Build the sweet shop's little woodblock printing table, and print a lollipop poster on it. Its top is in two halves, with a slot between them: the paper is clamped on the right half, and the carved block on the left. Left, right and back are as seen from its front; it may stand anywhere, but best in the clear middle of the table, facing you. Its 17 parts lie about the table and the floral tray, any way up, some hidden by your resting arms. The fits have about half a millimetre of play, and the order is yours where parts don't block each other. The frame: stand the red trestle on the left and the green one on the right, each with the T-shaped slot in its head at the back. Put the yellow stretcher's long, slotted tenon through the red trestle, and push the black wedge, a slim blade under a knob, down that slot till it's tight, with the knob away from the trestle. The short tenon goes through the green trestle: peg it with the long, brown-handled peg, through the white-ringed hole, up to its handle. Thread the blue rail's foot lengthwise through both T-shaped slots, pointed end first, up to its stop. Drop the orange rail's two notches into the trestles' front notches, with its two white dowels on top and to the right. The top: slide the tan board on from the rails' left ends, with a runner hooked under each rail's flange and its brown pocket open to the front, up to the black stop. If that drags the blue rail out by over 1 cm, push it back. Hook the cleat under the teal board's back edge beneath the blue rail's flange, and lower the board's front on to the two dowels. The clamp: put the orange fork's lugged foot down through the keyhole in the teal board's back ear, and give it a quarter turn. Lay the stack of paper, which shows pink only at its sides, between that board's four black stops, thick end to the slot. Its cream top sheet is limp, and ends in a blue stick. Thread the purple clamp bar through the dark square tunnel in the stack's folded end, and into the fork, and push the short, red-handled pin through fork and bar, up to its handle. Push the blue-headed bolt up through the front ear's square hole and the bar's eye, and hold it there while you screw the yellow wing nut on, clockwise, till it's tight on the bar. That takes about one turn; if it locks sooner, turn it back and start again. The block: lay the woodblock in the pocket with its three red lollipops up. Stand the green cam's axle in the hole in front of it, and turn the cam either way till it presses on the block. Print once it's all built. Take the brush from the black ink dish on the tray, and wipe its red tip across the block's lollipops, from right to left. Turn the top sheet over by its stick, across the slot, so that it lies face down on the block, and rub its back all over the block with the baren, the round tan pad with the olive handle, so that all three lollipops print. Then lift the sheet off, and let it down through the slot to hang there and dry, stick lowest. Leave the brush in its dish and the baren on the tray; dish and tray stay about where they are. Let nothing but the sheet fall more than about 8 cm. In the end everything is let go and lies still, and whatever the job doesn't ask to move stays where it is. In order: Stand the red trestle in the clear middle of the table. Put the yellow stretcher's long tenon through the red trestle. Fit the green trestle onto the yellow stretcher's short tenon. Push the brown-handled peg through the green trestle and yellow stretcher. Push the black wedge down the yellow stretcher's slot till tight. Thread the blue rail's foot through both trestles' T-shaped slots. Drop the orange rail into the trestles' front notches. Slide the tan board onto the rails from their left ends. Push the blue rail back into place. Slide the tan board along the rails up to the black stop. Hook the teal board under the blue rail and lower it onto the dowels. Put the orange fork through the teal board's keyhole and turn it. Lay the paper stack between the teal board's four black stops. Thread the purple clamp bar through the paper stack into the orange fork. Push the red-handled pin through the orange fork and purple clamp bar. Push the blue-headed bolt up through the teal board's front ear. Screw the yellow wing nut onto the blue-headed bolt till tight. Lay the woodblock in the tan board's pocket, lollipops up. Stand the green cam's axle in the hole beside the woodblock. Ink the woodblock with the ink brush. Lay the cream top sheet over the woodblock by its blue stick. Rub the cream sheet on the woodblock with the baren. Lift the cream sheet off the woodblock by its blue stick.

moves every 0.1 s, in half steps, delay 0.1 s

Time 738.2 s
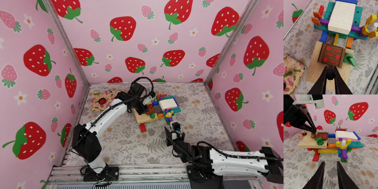C550 R539672332471526592595499530032 L508669362544584532552505415017

L562486510508516475490
L563486509507516477490
L562486510507516477490
L562486510507514477490
L563484512508514475490
L562484513508514475490
L562486513507514477490
L562486510507514477490
L562486510507514477490
L500500500500500500490
hold
L507500498
L510498498
L510500498
L507484495
L504470495
L504454495501504496490
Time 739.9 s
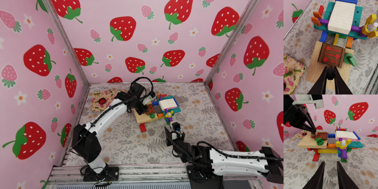C550 R539672332471526592595499530032 L507670362543585531552505415017

L510438501505506488490
L543422510512510476490
L579404522522514464490
L612404537530516455490
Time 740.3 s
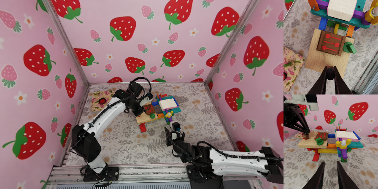C550 R539672332471526592595499530032 L501669357535591524553502415017

L612406544531516453490
L626412546533516449490
L613410546533514449490
L603406545534512450490
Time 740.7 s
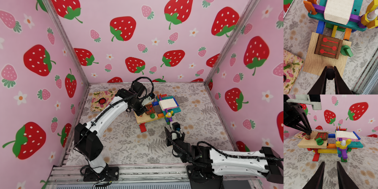C550 R539672332471526592595499530032 L505670358537590523551501414017

L597404543533512452490
L607412543533514449490
L617420544534516447490
L622424545535516446490
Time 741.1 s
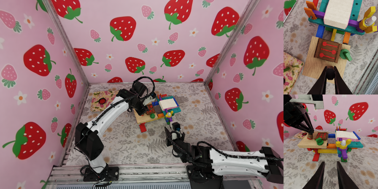C550 R539672332471526592595499530032 L508669359540588525551501414017

L619430542531516448490
L608426539530514449490
L608432539531516450490
L607440538531516450490
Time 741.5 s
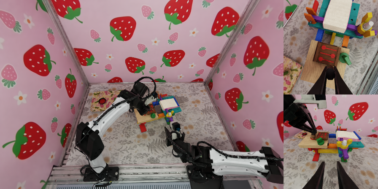C550 R539672332471526592595499530032 L510669360542587526551501414017

L608444539531516450490
L610450540531518450490
L611456542530518452490
L610456540527518452490
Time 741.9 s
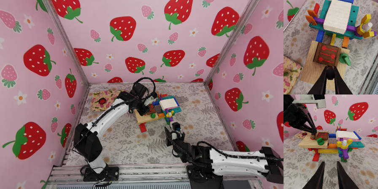C550 R539672332471526592595499530032 L511670360545584529551502414017

L608456539525518455490
L605456536525518458490
L604454535524518460490
L602454534524518460490
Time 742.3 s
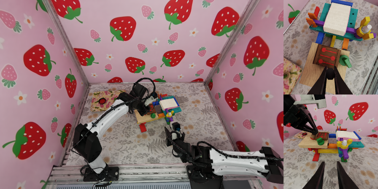C550 R539672332471526592595499530032 L511670360547583530551502414017

L601454535524518460490
L602454534524518460490
L602454534524518460490
L602454534524518460490
L602454534524518460490
L601454535524518460490
L599454534524518460490
L599454534524518460490
L599454534524518460490
L599454534522518461490
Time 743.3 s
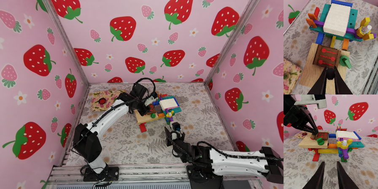C550 R539672332471526592595499530032 L512670361547583530551502414017

L500500500500500500490
hold
L507498501
L520496501501504493490
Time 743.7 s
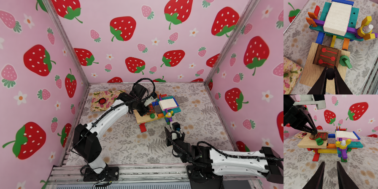C550 R539672332471526592595499530032 L511670360545584530552503414017

L520494501501504493490
L517482501502504491490
L513470500502504491490
L511460499502504491490
L510448501503506490490
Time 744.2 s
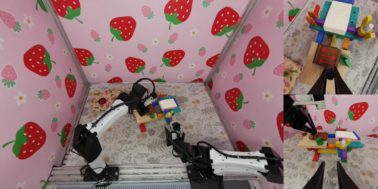C550 R539672332471526592595499530032 L509670359543586528552502415017

L516436503507506488490
L525424511513508482490
L539424519517508477490
L554422532523508470490
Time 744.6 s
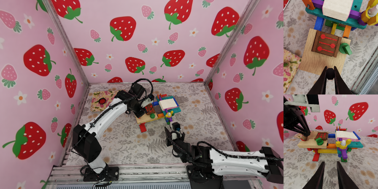C550 R539672332471526592595499530032 L502671354534592521553499415017

L562424542527508468490
L565426544530510465490
L568424547530510465490
L569424548531510463490
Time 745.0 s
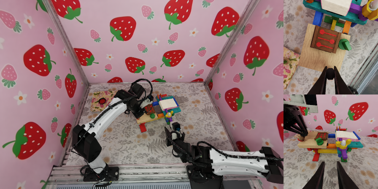C550 R539672332471526592595499530032 L501670354533592520553499415017

L566428545530508465490
L559444539526508469490
L547456534521506476490
L537462531520504480490
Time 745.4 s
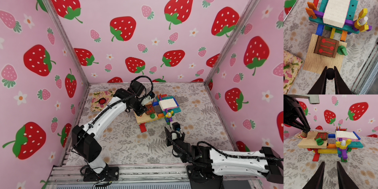C550 R539672332471526592595499530032 L506665356542588524552499414017

L528470529519502484490
L521480525515500489490
L514486517511500493490
L508490509507500495490
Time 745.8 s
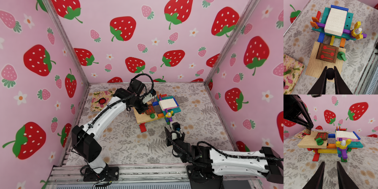C550 R539672332471526592595499530032 L509662359547584528551501414017

L503496505
hold
hold
L498502496
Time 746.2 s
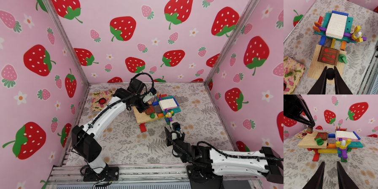C550 R539672332471526592595499530032 L510661361548582530551502414017

L498502496
L498502496
L497502495
L498502496
L498502496
L497502497
L512498502504500493490
L528492508509502484490
L545486517515504476490
L559474526521504468490
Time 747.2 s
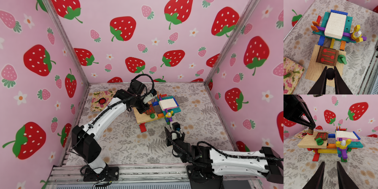C550 R539672332471526592595499530032 L512663360551581530549501413017

L562472532524504462490
L557474532524504462490
L544470529521502468490
L538472527520502470490
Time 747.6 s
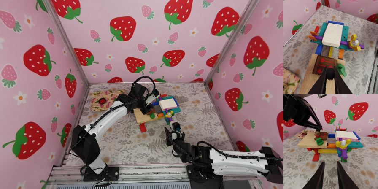C550 R539672332471526592595499530032 L518665363561571534548501412017

L532474524522502471490
L527480520520502473490
L523478519517502477490
L519476518514500480490
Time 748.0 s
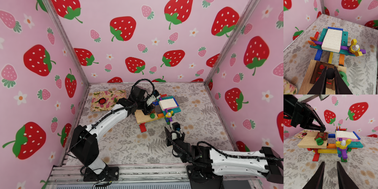C550 R539672332471526592595499530032 L521666364568563537547502412017

L514484517510500485490
L510494513509500489490
L505496512508500491490
L505492512506498492490
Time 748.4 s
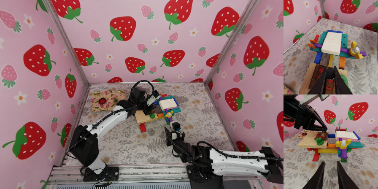C550 R539672332471526592595499530032 L523666365571559539546503411017

L502492510505498494490
L501492508
L501492508
L501492508
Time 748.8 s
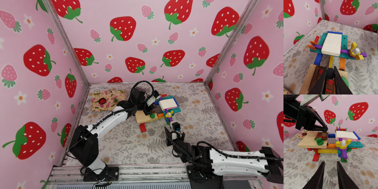C550 R539672332471526592595499530032 L523666365571558539546503411017

L499492507
L499492507
L499492507
L500492506
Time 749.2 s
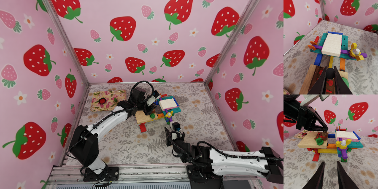C550 R539672332471526592595499530032 L523666365572557540546503411017

L500494503
L502494501
L500496500
hold
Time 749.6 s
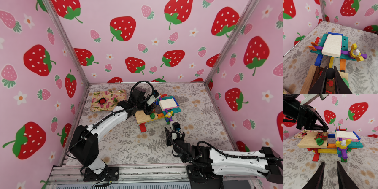C550 R539672332471526592595499530032 L523665365572557540547503412017

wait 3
L503500503
L508504506501502498490
L506510505
L506516505
L504526501496502502490
L504534498493502505490
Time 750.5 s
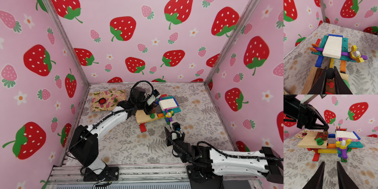C550 R539672332471526592595499530032 L524664366573555541546504412017

L503532497493502505490
L503532500493502505490
L494532498493502505490
L487532497493502505490
L482530493493502505490
L477524493
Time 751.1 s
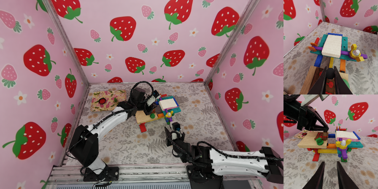C550 R539672332471526592595499530032 L524666365573555540546503411017

L478520495
L478522495
L480522493496502505490
L480522493496502505490
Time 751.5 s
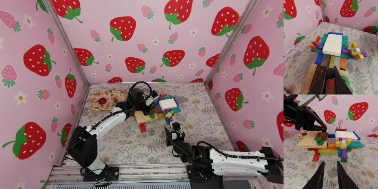C550 R539672332471526592595499530032 L522666365573555540546503411017

L477522493496502505490
L477522493495502506490
L478524492495502506490
L482524493495500506490
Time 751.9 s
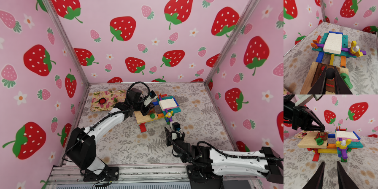C550 R539672332471526592595499530032 L519666365574554540546503411017

L488522493495502506490
L492522494495502506490
L491522495495502506490
L492522494495502506490
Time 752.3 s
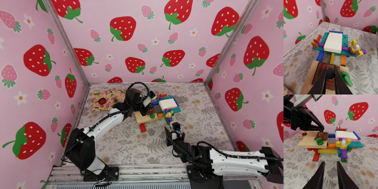C550 R539672332471526592595499530032 L519666365574555540546503411017

L492522494495502506490
L493522496495500506490
L493520496495500506490
L493520496495498506490
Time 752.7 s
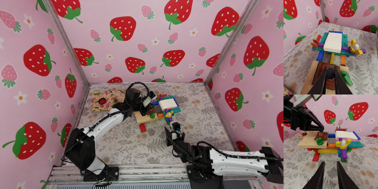C550 R539672332471526592595499530032 L519666364574554540545504411017

L493520496493498505490
L493520496493498505490
L493518496493498505490
L493518496493498505490
L494516498495498503490
L494516498496498505490
L494516498496498505490
L497514497495498503490
L497514497495498503490
L497514497495498503490
L497514497495498503490
L497514497
L497514497
L497514497
L497514497
L497512497
L497512497
L497512497
L497512497
L497512497
L491512495
L485512493
L479512490
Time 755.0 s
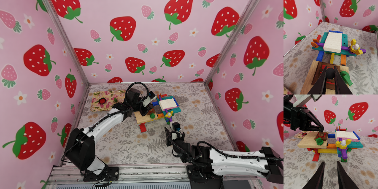C550 R539672332471526592595499530032 L518666364574554540545503411017

L474512491
L474512491496502505490
L471512491496502505490
L472514490498502506490
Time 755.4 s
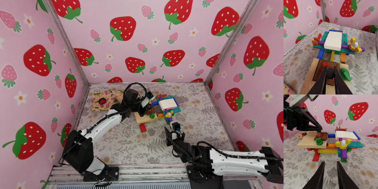C550 R539672332471526592595499530032 L515666363574554540546503411017

L474514491498502506490
L478514492498502506490
L480514493495502506490
L478512492498502506490
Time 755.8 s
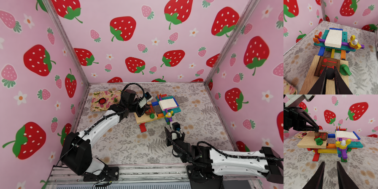C550 R539672332471526592595499530032 L513666362574555539545502411017

L478512492498500506490
L482512493498500506490
L488512495498500506490
L490512497
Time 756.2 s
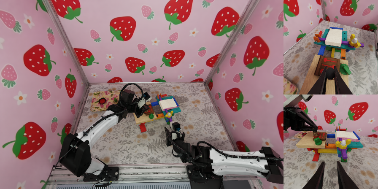C550 R539672332471526592595499530032 L511666362574555539546502411017

L490512497
L490512497
L490512497
L490510497
L490512497
L490512497
L490512497
L490512497
L490512497
L490512497
L494514495496502507490
L497516495496502507490
L500520494494502508490
L501522496492502509490
L500522494492502509490
L500522494492502509490
L504522495494502508490
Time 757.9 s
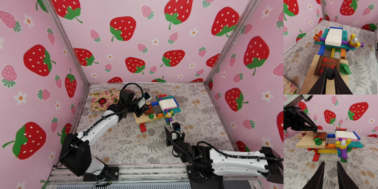C550 R539672332471526592595499530032 L511666362574555539546502411017

L508522496494502508490
L513522498494502508490
L516522500494502508490
L516522503494500508490
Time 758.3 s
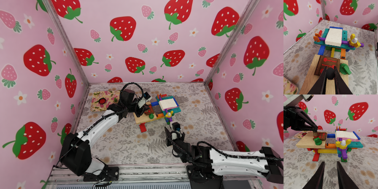C550 R539672332471526592595499530032 L511666362573556539546502411017

L519522503495500506490
L519522503496502505490
L517522504496502505490
L517522504
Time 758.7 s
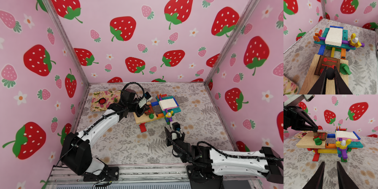C550 R539672332471526592595499530032 L512666362572558539546502411017

L517522504
L516522503
L516522503
L516522503
L516522503
L516522503
L516522503
L516522503
L516522503
L516522503
L517520501
L517516501497504500490
L517514501
L516512503
L516510503498504499490
L516508503
L516508503
L516508503
L516508503
L516508503
L516508503
L516508503
L516508503
L516508503
L516508503
L516508503
L516508503
L516508503
L516508503
L521508502
L526510503
L530510505
L532510506
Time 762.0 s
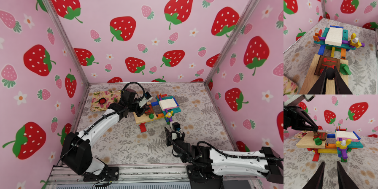C550 R539672332471526592595499530032 L512666362572558539546502411017

L532510506
L527510505
L527510505500506497490
L526510503500506497490
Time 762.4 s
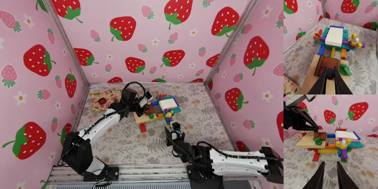C550 R539672332471526592595499530032 L512666363571559539547502412017

L526510503500506497490
L527510502500506497490
L526510503500506497490
L526510503500506497490
L526510503500506497490
L526510503500506497490
L527510502500506497490
L527510502500506497490
L526510503500506497490
L517496504501504498490
L506482505500500500490
L492468501
L480456496
L458452488
L435446484507502495490
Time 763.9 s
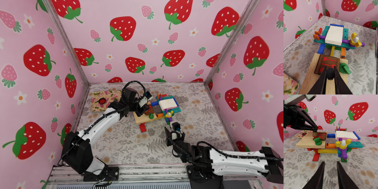C550 R539672332471526592595499530032 L510666361569562537547499412017

L422448484512504492490
L432436487522510487490
L443430494530514480490
L447438497532516480490
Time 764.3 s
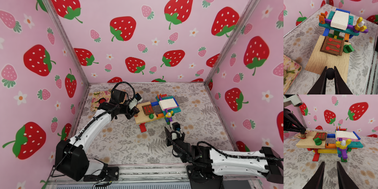C550 R539672332471526592595499530032 L492669357564569534553494415017

L462454502535518480490
L479460509538518483490
L499448520544520479490
L517436533549520479490
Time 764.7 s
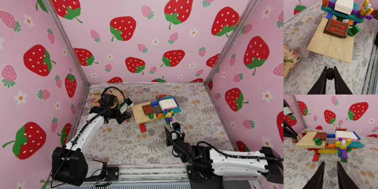C550 R539672332471526592595499530032 L481678352563572529553488416017

L529430540552518478490
L535426545553516477490
L536422551555514478490
L536416554555514478490
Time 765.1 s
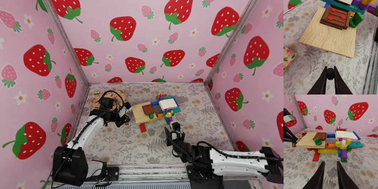C550 R539672332471526592595499530032 L480684350564572527551487415017

L539412556555514478490
L542412556554514480490
L542416556552512478490
L539414556551512480490
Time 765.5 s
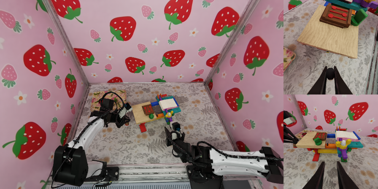C550 R539672332471526592595499530032 L480685351564571529551489415017

L540412555549512479490
L539408553548512480490
L537410552548512480490
L537410552547512482490
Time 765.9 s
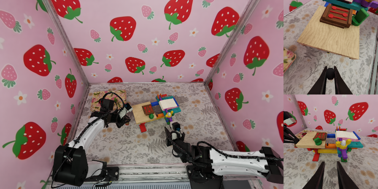C550 R539672332471526592595499530032 L481685351565570530551490415017

L538410551545512481490
L534412550544510482490
L525420547541508482490
L518432544537504487490
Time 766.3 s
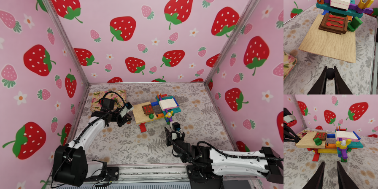C550 R539672332471526592595499530032 L484680353569565532547494412017

L510452535529502490490
L505470528519500495490
L503482521514500499490
L500490516508498499490
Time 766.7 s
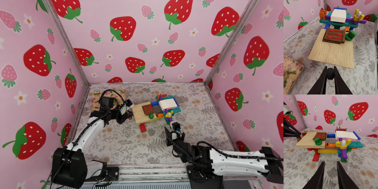C550 R539672332471526592595499530032 L485675356572558538546501411017

L499496510
L499502504
L499504502
L497506500
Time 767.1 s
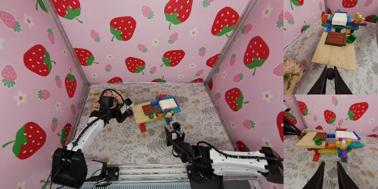C550 R539672332471526592595499530032 L486674357572557539546503411017

L498506499
L498506499
L498506499
L497506500
L498506499
L498506499
L498506499
L506508500
L512510502
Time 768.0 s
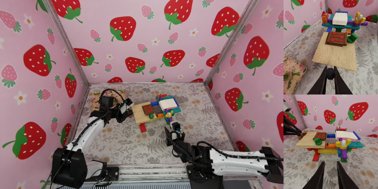C550 R539672332471526592595499530032 L485674358572557540546503412017

L512510502
L510510506
L511508509
L511506509
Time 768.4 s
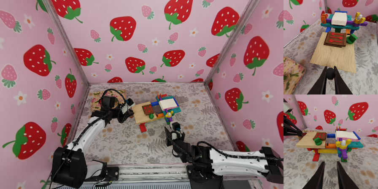C550 R539672332471526592595499530032 L487674357572558539546503411017

L514504509
L514502512
L512500510
L511498509
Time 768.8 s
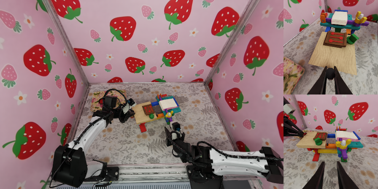C550 R539672332471526592595499530032 L489676358571559539547502412017

L506496508
L506496508
L506496508
L506496508
